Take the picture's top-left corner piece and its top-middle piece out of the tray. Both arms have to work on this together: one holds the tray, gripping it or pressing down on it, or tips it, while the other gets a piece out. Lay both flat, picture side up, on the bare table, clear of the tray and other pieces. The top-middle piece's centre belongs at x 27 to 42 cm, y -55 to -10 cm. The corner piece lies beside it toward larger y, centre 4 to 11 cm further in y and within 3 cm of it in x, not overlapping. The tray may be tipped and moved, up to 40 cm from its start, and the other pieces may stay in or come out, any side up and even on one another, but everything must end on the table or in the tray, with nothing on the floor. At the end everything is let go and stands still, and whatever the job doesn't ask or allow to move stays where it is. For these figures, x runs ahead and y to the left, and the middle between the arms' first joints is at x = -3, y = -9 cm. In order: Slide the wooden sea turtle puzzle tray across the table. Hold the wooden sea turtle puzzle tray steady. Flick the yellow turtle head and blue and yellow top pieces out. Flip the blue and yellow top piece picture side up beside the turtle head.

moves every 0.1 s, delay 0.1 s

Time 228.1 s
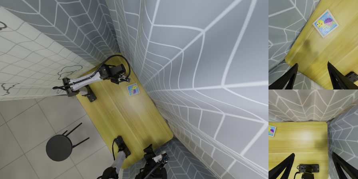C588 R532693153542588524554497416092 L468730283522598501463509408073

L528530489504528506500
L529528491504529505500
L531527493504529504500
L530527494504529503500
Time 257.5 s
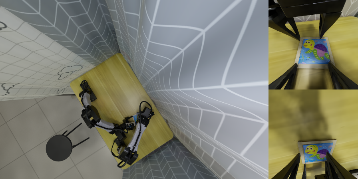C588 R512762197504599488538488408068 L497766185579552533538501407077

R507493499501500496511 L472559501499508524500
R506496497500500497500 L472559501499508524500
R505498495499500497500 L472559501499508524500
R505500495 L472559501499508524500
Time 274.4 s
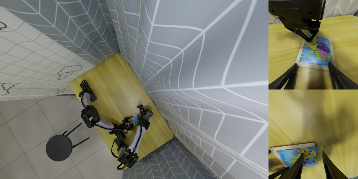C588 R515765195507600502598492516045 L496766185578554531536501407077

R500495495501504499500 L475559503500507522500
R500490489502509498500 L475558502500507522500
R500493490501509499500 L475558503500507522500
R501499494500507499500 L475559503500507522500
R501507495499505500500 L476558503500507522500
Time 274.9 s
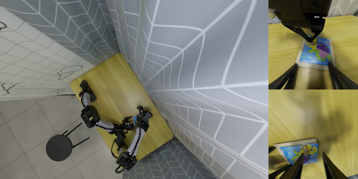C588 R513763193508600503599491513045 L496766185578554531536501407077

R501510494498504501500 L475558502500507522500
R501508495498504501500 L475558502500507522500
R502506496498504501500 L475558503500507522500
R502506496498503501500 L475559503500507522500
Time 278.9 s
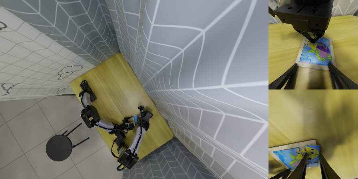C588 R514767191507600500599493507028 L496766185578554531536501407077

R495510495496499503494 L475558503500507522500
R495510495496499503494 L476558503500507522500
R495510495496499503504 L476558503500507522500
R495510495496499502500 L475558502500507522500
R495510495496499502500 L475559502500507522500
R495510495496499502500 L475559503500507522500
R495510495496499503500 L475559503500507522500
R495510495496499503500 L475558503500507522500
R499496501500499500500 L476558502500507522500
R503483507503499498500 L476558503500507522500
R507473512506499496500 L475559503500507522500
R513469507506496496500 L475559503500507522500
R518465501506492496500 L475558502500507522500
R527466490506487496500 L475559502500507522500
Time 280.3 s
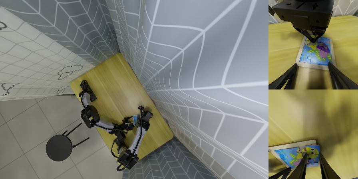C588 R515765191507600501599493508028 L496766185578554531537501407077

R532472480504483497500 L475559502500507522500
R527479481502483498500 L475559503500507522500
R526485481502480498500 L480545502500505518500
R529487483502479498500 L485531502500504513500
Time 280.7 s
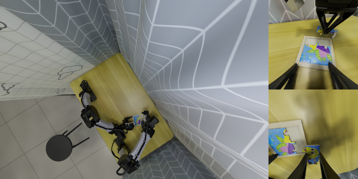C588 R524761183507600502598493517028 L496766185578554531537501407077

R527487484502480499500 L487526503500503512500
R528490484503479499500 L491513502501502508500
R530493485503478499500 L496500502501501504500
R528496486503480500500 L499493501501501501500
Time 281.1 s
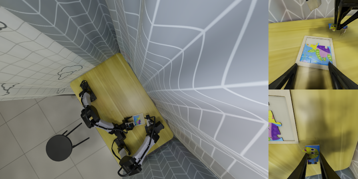C588 R533761173507600502595493532027 L495766185578554531538500407077

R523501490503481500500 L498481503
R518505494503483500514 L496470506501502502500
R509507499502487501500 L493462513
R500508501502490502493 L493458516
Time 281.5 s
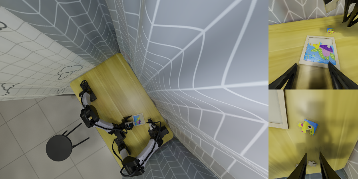C588 R540763167506600502589493544032 L493765187576555533537504407077

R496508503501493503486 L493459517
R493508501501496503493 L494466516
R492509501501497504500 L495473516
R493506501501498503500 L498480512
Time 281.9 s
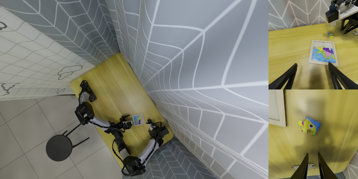C588 R540765166505600502587494549022 L490756191578555532536503407077

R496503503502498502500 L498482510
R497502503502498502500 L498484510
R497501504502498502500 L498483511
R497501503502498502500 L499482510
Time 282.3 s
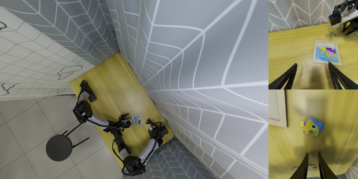C588 R539766166505600502587495549022 L488754194577555532536504407077

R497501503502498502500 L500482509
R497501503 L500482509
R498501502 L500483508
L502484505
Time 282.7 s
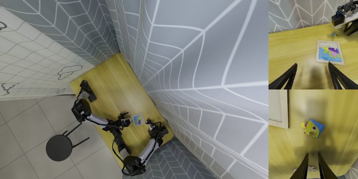C588 R539766166503600503586495550022 L487753197577555533536505407077

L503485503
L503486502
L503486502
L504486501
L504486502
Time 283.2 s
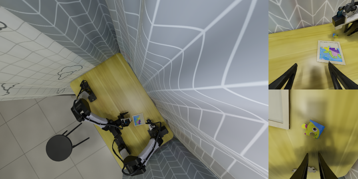C588 R538767167503600504586496550022 L487752198577555532536505407077

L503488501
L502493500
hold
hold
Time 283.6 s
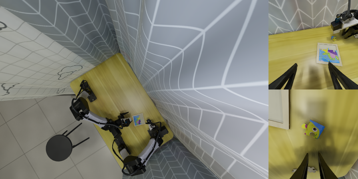C588 R538767167503600504586496550022 L488749198577555531536502407077

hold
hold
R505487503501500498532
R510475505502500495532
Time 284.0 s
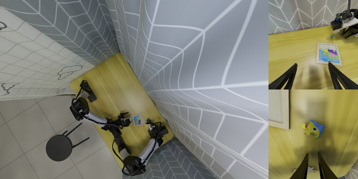C588 R538767166503600504586496550030 L488749198577556530535502406077

R511476507503513495516
R514478508504525494500
R510481506505536495500
R509482505505542496500
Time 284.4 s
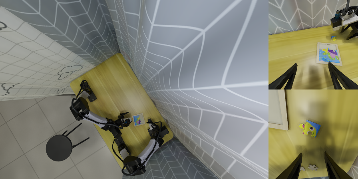C588 R539765167503600503592496540054 L488749198577556530535502406077

R505477512504532496500
R501472519503521496500
R497476532502511497500
R493483539502506497500
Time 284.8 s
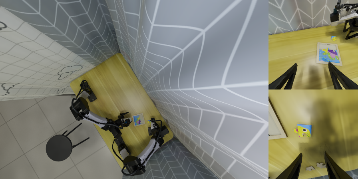C588 R537763169502600502599498513054 L488749198577556530535502406077

R492490538501504498500
R494496526500504499500
R498501521501504499500
R501502519502504498500
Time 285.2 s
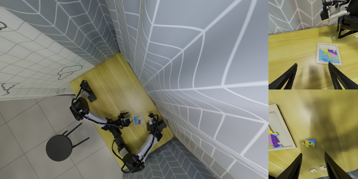C588 R533762178501600502599499511054 L488749198577556530535502406077

R502502520502503497500
R503499518503502497500
R503499513502501497500
R503499509502501498500
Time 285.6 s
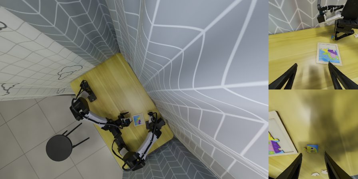C588 R532764180500600501600500509054 L488749198577556530535502406077

R501501507
R499503505501501499500
R497505503
R494506501499501501500
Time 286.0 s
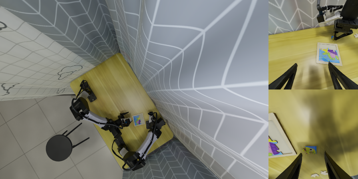C588 R533765181501600502600499509054 L488749198577556530535502406077

R495504502
R497502503
R497501503
R497500504
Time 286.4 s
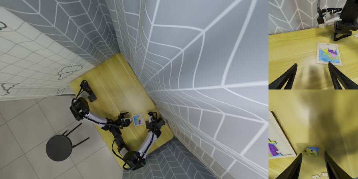C588 R532766180500600501600500509054 L488749198577556530535502406077

R497500504
R497500504
R498500503
R499500502
hold
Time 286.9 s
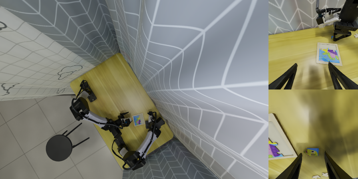C588 R531766181500600501600500508054 L488749198577556530535502406077

hold
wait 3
R499504499499500500500
R498508498498500501500
R498508498
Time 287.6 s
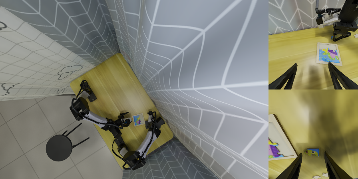C588 R531767181500600500600500508054 L488749198577556530535502406077

R498508497498500502500
R499509497
R498511496498500502500
R497514495497500503500
R497514495497500503500
R496514495497500503479
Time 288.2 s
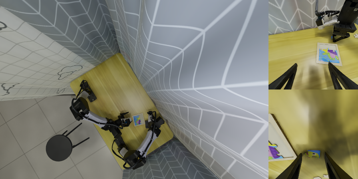C588 R531767181499600500600501508054 L488749198577556530535502407077

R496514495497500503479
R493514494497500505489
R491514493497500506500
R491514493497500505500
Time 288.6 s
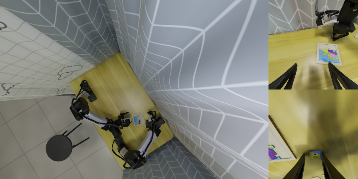C588 R532768181501600500600499508038 L488749198577556530535502407077

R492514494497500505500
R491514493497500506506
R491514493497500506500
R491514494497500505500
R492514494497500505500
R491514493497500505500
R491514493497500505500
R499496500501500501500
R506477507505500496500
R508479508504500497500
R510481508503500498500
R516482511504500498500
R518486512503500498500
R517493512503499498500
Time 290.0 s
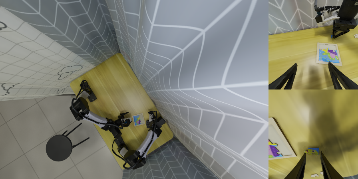C588 R534764183502600501600498508034 L488749198577556530535502407077

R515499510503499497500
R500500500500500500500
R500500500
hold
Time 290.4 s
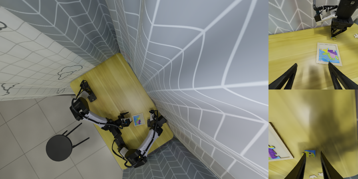C588 R535765185502600501600498508034 L488749198577556530535502407077

R501499499
R501490497503507495514
R501482496506513491506
R500477492508519488500
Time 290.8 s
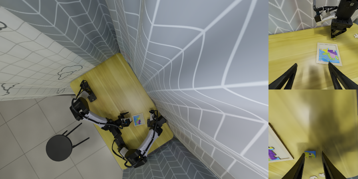C588 R535766184502600501600498505042 L488749198577556530535502407077

R502471492509522485500
R503474488508524485500
R502479486507524486500
R503482484506525487500
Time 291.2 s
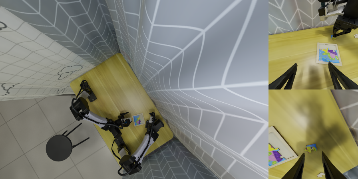C588 R534761182515598509598486484041 L488749198577556530535502407077

R503482483506525486500
R505483483506525486500
R505483482507525486500
R507484481507525485500
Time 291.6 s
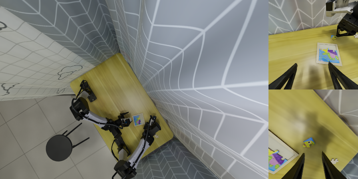C588 R533759178528595510589478461041 L488749198577556530535502407077

R507485480507526485500
R507486480506526485500
R507486480506526485500
R508487479507526485500
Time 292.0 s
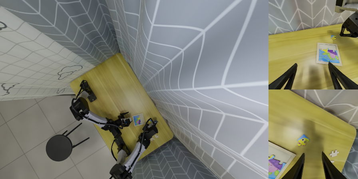C588 R534757174542591508575471440041 L488749198577556530535502407077

R510486479507526485500
R510487478507526485500
R510487479507526484500
R510488478507527484500
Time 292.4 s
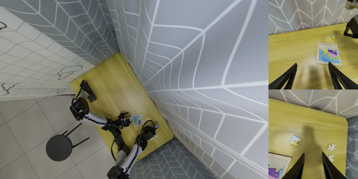C588 R536756169553585503555469423041 L488749198577556530535502407077

R510488478507527484500
R511489477507527484500
R511490477507527484500
R511493477506527484500
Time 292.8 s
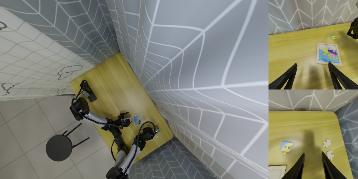C588 R538756164562578495531469410041 L488749198577556530535502407077

R511495477505527485500
R511496476505527485500
R511498476505526485500
R512497477505527484500
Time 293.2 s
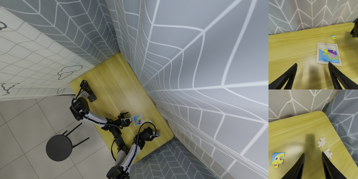C588 R541757160568571484505473404041 L488749198577556530535502407077

R512496477505527484500
R514493481505524484500
R515489486506520484500
R516486490505518485500
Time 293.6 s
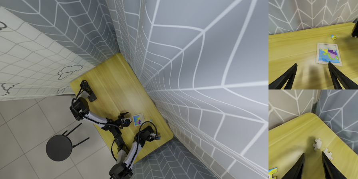C588 R544758156571565473481480404041 L488749198577556530535502407077

R516485492505517486500
R518488491506520485500
R520489490507523483500
R518494488507525483500
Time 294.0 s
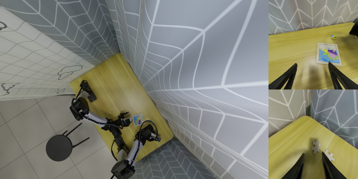C588 R547759154571561465466486407041 L488749198577556530535502407077

R516496486506526483500
R513493488504520485500
R510492489503514488500
R508492491501509490500
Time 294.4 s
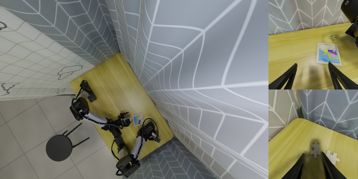C588 R549763152568557454448494415041 L488749198577556530535502407077

R507494492500506492500
R505496491498505494500
R503497490497504495500
R502500488497504496500
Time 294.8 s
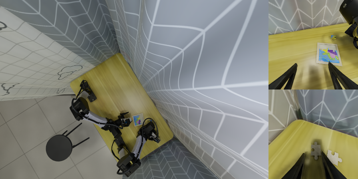C588 R550764152569556453445497416041 L488749198577556530535502407077

R501501488497503496500
R501499488496503497500
R501496489496503497500
R502494490496503497500
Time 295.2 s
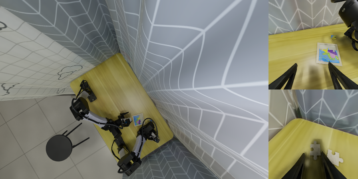C588 R549765151569556453445498416041 L488749198577556530535502407077

R502494490496503497500
R502494490496503497500
R502494490496503497500
R502495491497503497500
R501496493498502498500
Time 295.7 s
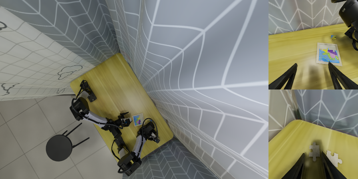C588 R550765150569554452444497417041 L488749198577556530535502407077

R501497496
R501498499
hold
hold
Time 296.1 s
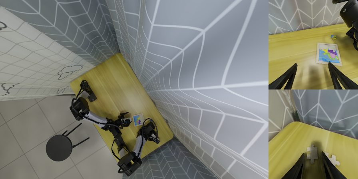C588 R550764149569552450443496418041 L488749198577556530535502407077

hold
R499502503501499500500
R497504505501497500500
R497507505
R497509504
R497511504500498503500
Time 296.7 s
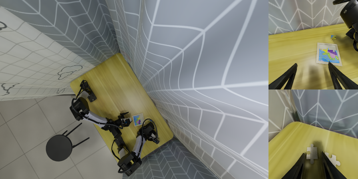C588 R550765149570552450443499418041 L488749198577556530535502407077

R495513504499497505500
R494513504500497505500
R493513505501496506500
R493514506502496507500
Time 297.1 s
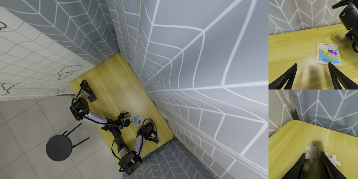C588 R549766148569552450443497418041 L488749198577556530535502407077

R493514506502496507500
R493514506502496507500
R493514506502496507500
R493514506502496507500
R493514506502496507500
R494513505501496506500
R493513505501496506500
R493513505501496506500
